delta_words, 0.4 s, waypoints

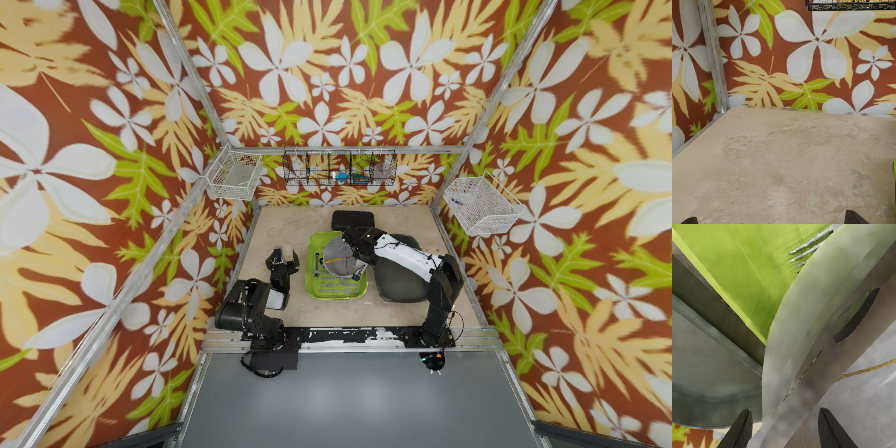R 134 758 414, 14 94 30, -88 -2 47, 42. L -254 782 456, -20 18 96, 98 1 20, 93. Camera 893, 0 78 63, 100 0 0

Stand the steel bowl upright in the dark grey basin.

R right 2 down 5 away 3 tipright 1 open 1
